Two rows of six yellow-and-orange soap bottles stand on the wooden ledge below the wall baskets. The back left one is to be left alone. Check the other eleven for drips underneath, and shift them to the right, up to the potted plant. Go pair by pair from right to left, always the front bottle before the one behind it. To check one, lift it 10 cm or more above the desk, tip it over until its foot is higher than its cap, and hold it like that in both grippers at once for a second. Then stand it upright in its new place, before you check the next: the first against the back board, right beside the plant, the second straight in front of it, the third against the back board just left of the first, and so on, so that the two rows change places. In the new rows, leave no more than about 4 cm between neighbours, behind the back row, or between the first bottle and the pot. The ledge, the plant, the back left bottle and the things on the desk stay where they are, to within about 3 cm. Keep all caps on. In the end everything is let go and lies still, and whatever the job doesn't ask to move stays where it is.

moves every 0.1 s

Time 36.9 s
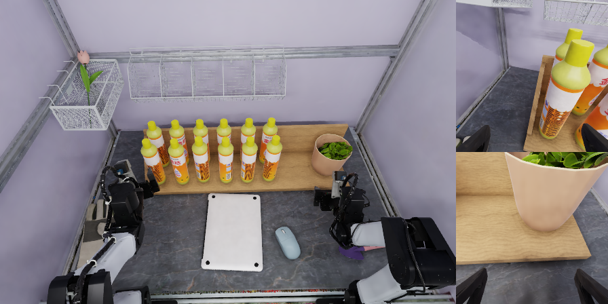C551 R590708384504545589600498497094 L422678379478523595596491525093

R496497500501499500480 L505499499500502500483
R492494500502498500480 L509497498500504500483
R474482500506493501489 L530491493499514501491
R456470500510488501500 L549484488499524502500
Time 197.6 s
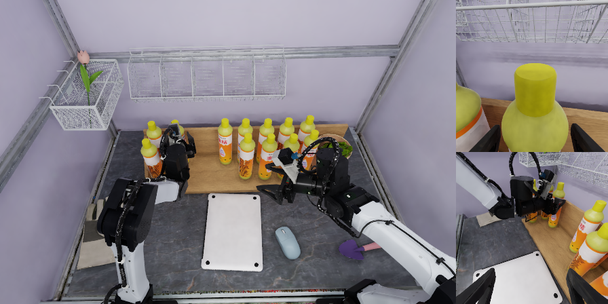C551 R521656360412529537539502592076 L451678422481508598598498519072

L499520509494500502500
L499519507494500502500
L499519506494500501500
L499518506495500501500
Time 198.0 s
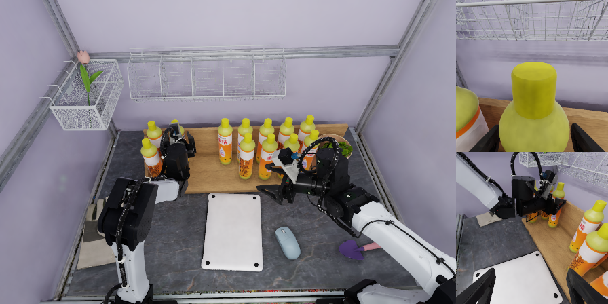C551 R521656360412529537539502592076 L451679423481509598598499519072

L499518506495500501500
L499515505496500501460
L500510503497500501460
L500503501499500501460
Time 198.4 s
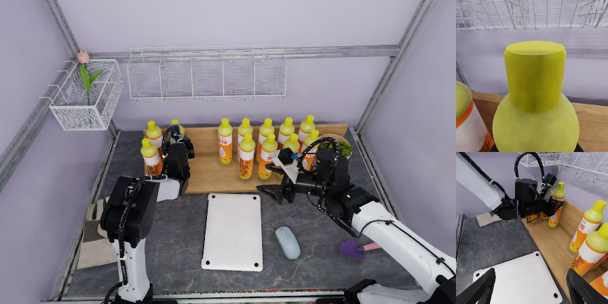C551 R521656360412529537539502592076 L451682424480512597598500520046

L500503501499500501460
L500503500499500500460
L500503500499500500460
L500503500
L500503500
L500500500
L500497500500500500490
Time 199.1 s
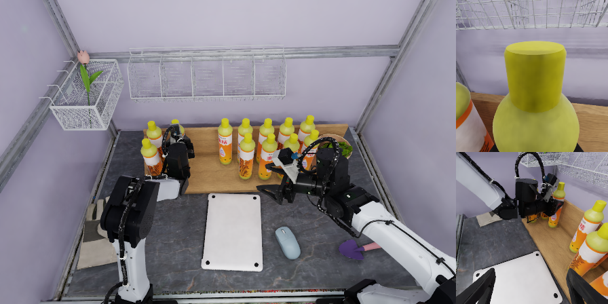C551 R521656360412529537539502592076 L451682424480512597598501520045

L500482500502500501490
L500467499503500501490
L500459498504500501490
L500451496504501501490
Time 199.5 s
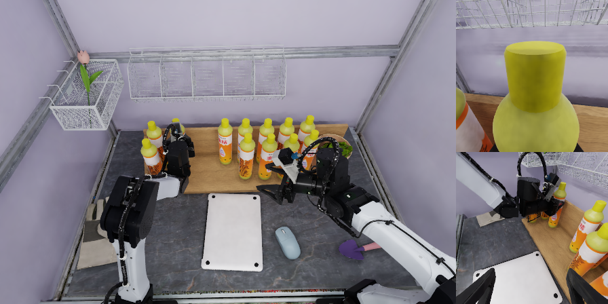C551 R521656360412529537539502592076 L451682425481515597598502519045

L503452483506501499490
L505452471508501496490
L518452451512506482490
L529451435515510468490
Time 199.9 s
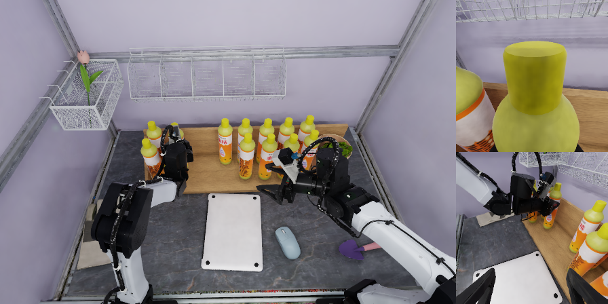C551 R521656360412529537539502592076 L451682416482522596598500518045

L549449426514519449490
L564447426512527435490
L571447427506529425490
L570444427502528421490
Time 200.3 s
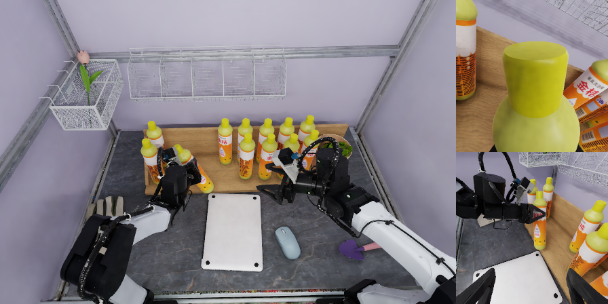C551 R521656360412529537539502592076 L466683392512530595587451504045

L556440433499517419490
L543440439496508420490
L527443460492498421490
L514447477490492422490
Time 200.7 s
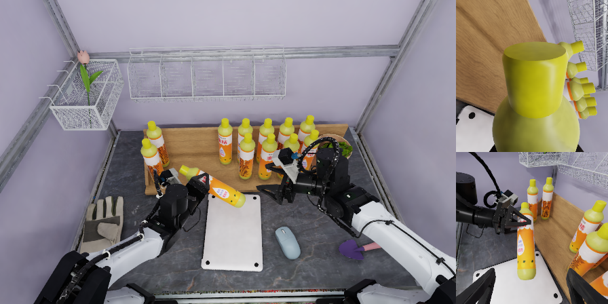C551 R521656360412529537539502592076 L479680374535529589546412511045

L506450491492490431490
L503451496495490440490
L501449498502493455490
L502445499509495467490
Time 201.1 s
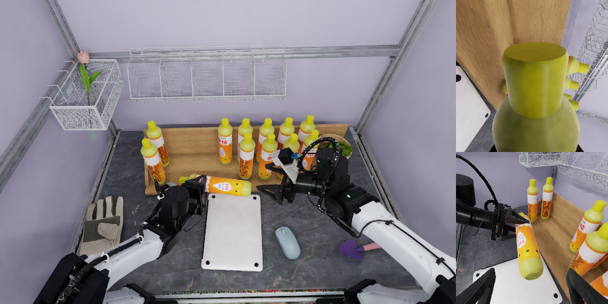C551 R521656360412529537539502592076 L480682372537531588496406535045

L503444499513498476490
L503443499516499481490
L503444499517499484490
L503443499518500485490
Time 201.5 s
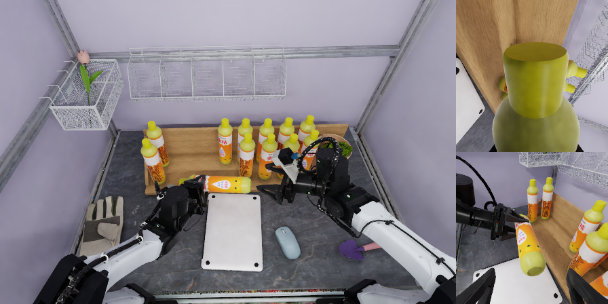C551 R521656360412529537539502592076 L480681372537530588488408536045

L503445500518500487490
L503452501516500489490
L503461502514500492490
L503471503511500494490
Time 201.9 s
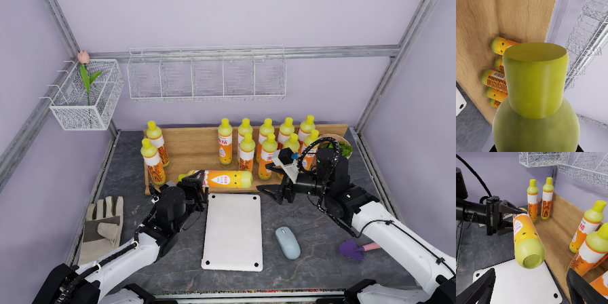C551 R521656360412529537539502592076 L480672372539520590481406529045

L501478503509500496490
L500483503507500497490
L500487503505500498490
L500492502503500499490
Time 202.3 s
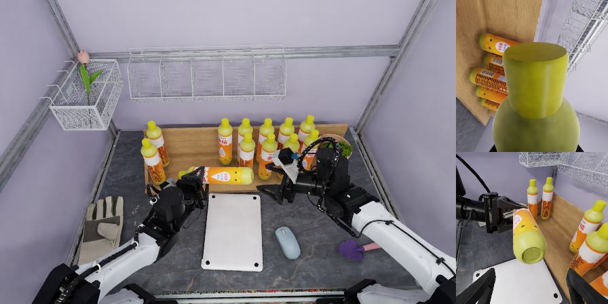C551 R521656360412529537539502592076 L481668372539514591478405524045

L500496501
hold
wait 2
R496500502500499500500
R493500504
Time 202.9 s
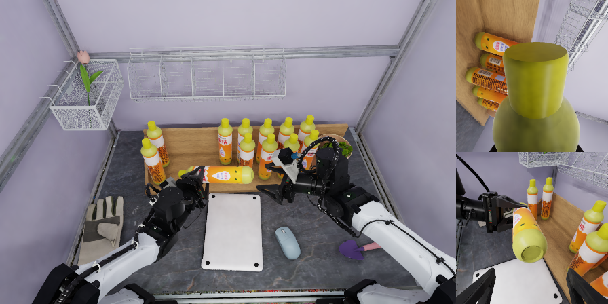C551 R521655360412529537539502592076 L481668372539513591478405523045

R478503509500494500500
R463506512500490500500
R452510512501487500500
R450510510502486501500
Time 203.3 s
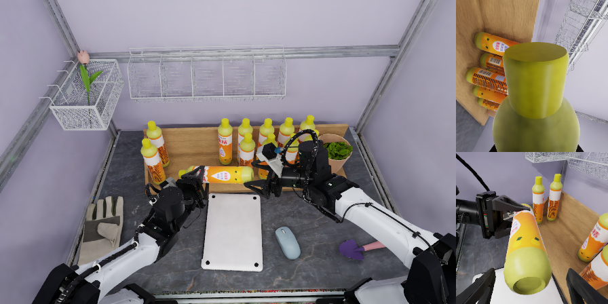C551 R510659365409532528531505595076 L481668372539513591478405523045

R463505505504489502500
R475499502505491502500
R488495499505495502460
R493493499505496502460
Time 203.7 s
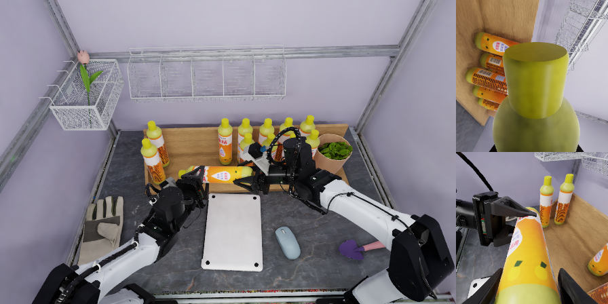C551 R503661366408531522525505597051 L480668372539513591478405523045

R495496498504497502476
R496497500503498502490
R496497500503498501492
R496497499503498501492
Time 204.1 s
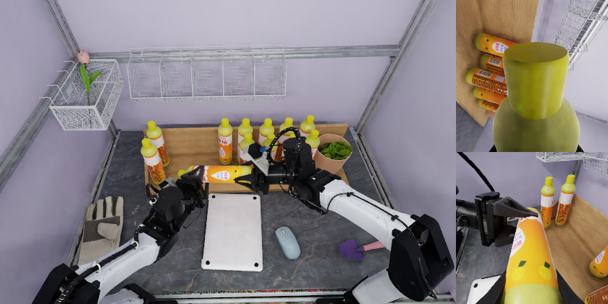C551 R503661366407531522524505597042 L480668372539513591478405522045

R497497499503498501492
R497496499503499501490
R497496499503499501490
R497497499503499501490
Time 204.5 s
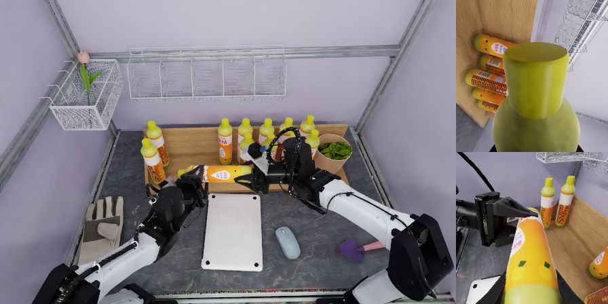C551 R503661366407530522524504597042 L480667373538512592478405522045

R498497499503499501490
R498498499 L501502500
R498498498 L501502499
R498498499 L501503499
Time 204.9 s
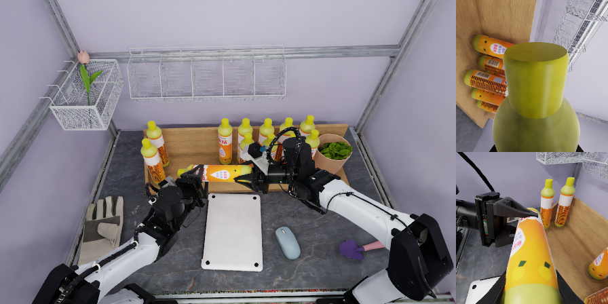C551 R502660366407530522524504597042 L480667373538512592478405521045

R498499498 L501503499
R499499498 L501503499
R499499498 L501503499
L501504499
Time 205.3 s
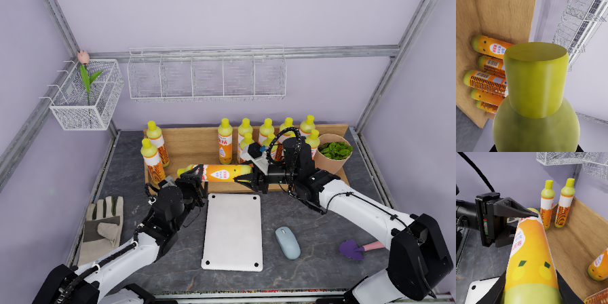C551 R502660366407529522524503597042 L480667373538512592478405521045

L502504499
L502504499
L502504499
L502504499
L502504499
R500500499500499500535 L502504499
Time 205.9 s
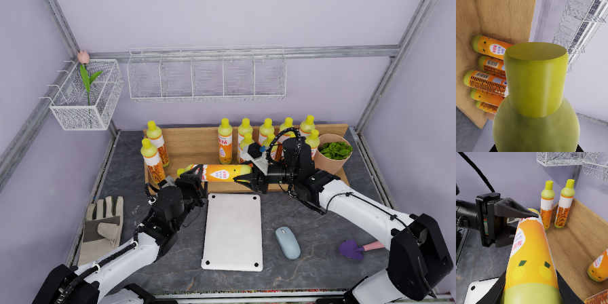C551 R502660366407528522523501597047 L480667373538512592478405522045

R500500499500499500535 L502504499
R502502500497500499523 L501502500
R508507505493504498500 L497498502
R509508506491505498500 L496496503503497500490
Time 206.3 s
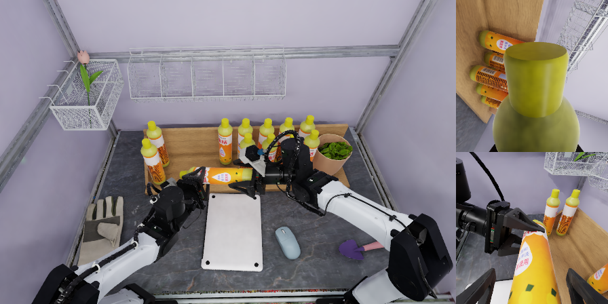C551 R500658364405526519518495598076 L481669372541515590479406525045

R508508505491504498500 L496495503503497500490
R509507504493504498500 L496495503503497500490
R509504502495503498500 L496494502504498500490
R522496496497502499500 L497494502508500510490
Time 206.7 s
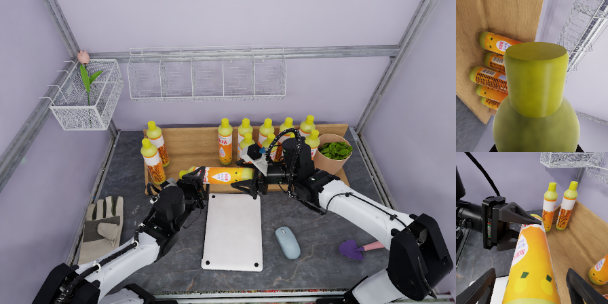C551 R502660365406529520521501598076 L481668372540514591479405524045

R537489492 L498495501511501519490
R542484487499502500500 L500499500516503536490
R538484482500502500500 L500501500520505549490
R510495481499502499500 L501502500524506558490
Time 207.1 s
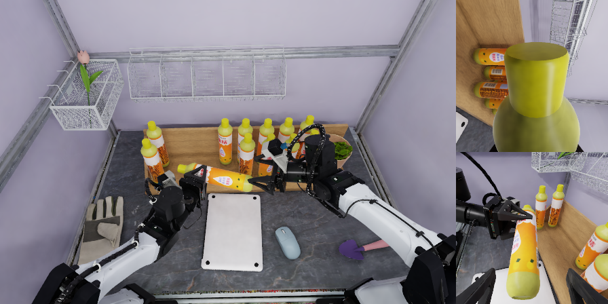C551 R515653364407527526527500596076 L481667373539513591511401509045

R489505484498504499500 L503502500526508564490
R474511491497507498500 L505503503527508567490
R468510495498510499500 L507502506527508568490
R477503503500510500500 L514503521528509568490
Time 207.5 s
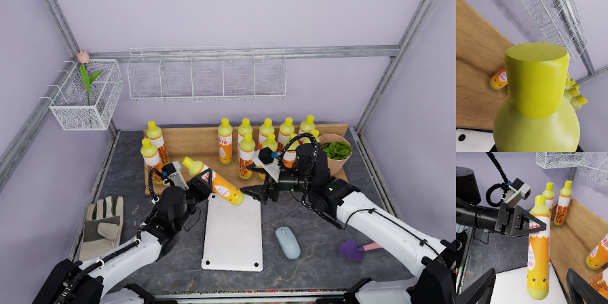C551 R507655358408530527529502596076 L482671373539516591566427485045

R486501508501510501500 L519501535529509568490
R494502511501508500500 L524498549529509562490
R496504509500505500500 L525496554528509555490
R496504505 L525493555523507539490
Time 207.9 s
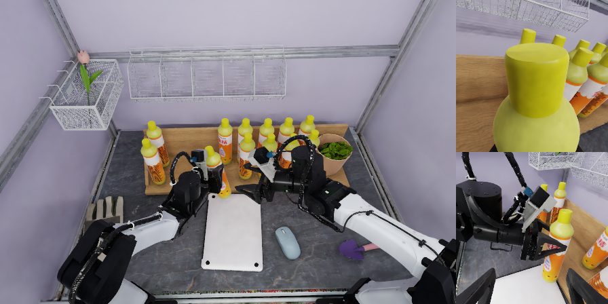C551 R506654359410530533535502594076 L489677388538520590592480466045

R496504504 L524492556517505526490
R496503503 L520492549512503514490
R496503503 L516494542508502508490
R496503502 L509501526506502504490
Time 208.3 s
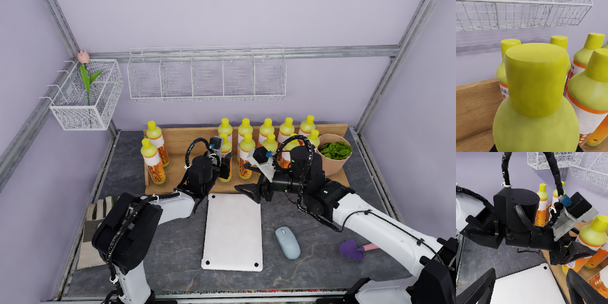C551 R505655360410530533535502593076 L496678403537517591593497463045

R498502501 L505507515504502503490
L501506506503502502490
L501502504502502502490
L500496502503501501490
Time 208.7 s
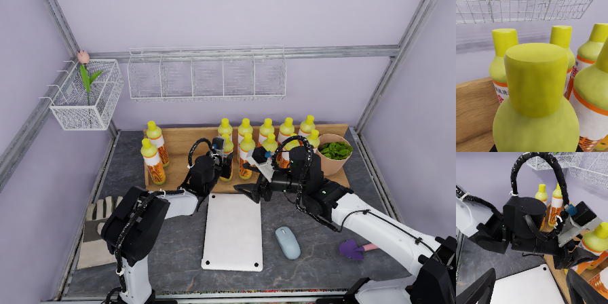C551 R505655360411529534536502593076 L497681405537517591593498462045

L499494502503501501490
L499496502502501501490
L499498502
L499499502
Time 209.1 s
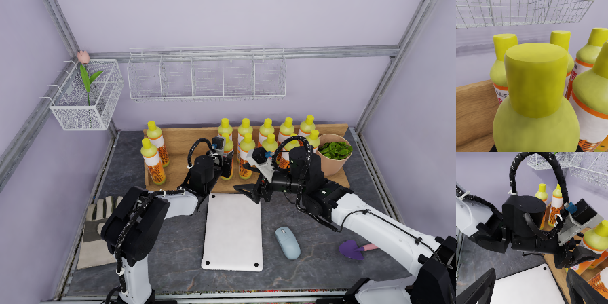C551 R505655360411529534536502593076 L497681405538516591592499462045

L499499502
L499499501
hold
hold
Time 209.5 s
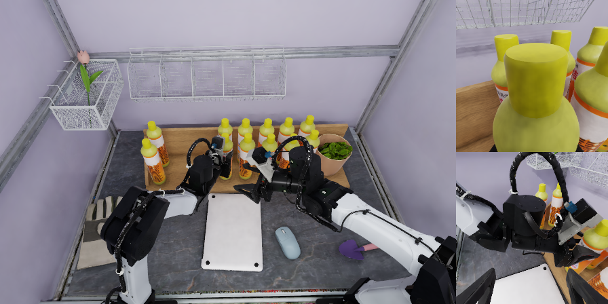C551 R505655360411529534536502593076 L497681406538516591592500462045

hold
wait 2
L501501501
L500504501
L500509501
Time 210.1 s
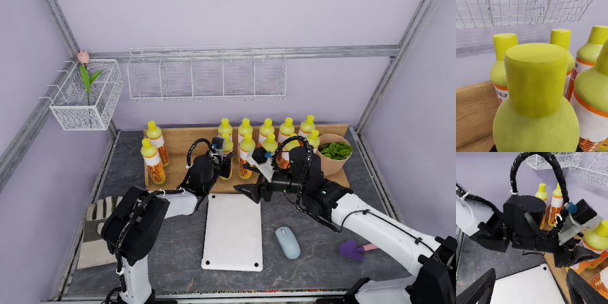C551 R505655360411529534536502593076 L497681406538516591592500461045

L500513500
L500511500501500500521
L499510499500500500521
L499509498499500501519
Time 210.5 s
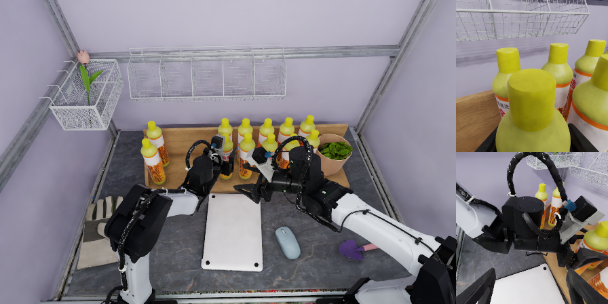C551 R505655360411529534536502593076 L497676407539506592592499461065

L498525496493500504500
L497539492488500507500
L495545489486500508500
L489546474486500508500
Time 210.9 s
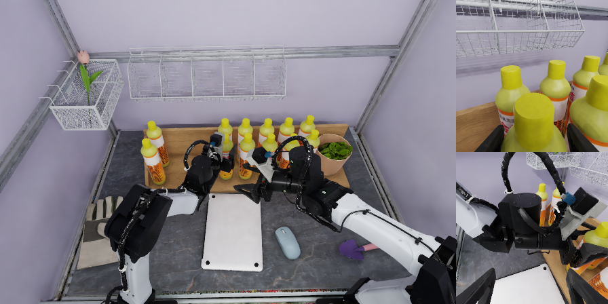C551 R505655360411529534536502593076 L497674407539501592592499461065

L483545459486500507500
L473539454487499507500
L467527459489497505500
L451523469491493504508
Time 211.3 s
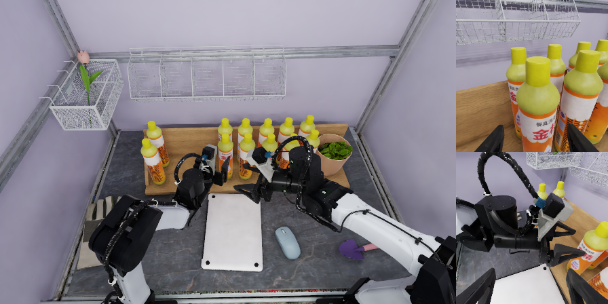C551 R505655360411529534536502593076 L490676395538504592593500462067

L435528476490490505508
L422533479488488505500
L420534478488489505500
L423533476488490504500
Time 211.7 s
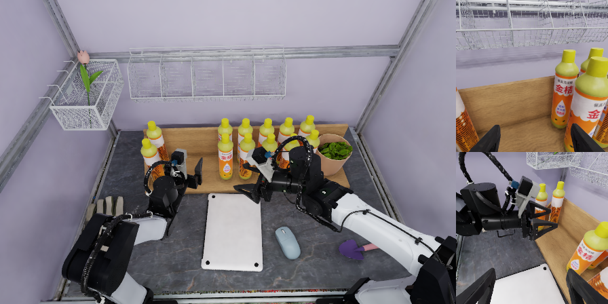C551 R505655360411529534536502593076 L463673391523502597597500477072

L427535475487491503500
L430537475486492502500
L431538476485492501500
L444541478484494500500
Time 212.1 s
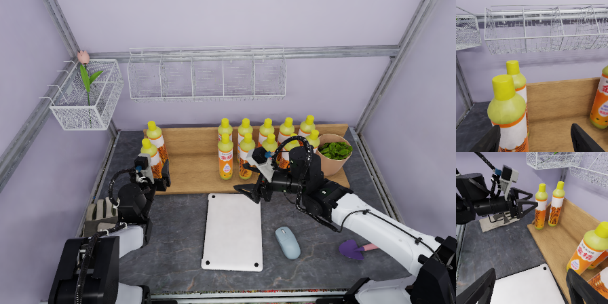C551 R505655360411529534536502593076 L436670386507498600600502493072

L457544480483497499500
L481548484482501498500
L496550488481503497500
L505549490482503497500
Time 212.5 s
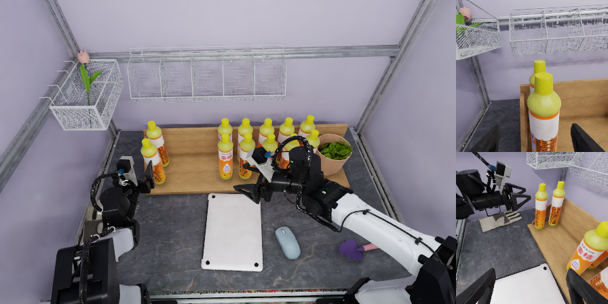C551 R505655360411529534536502593076 L426670384504497600600504496072

L506548491482503496500
L505547491482502496500
L504547491482501496500
L503547491482500496500
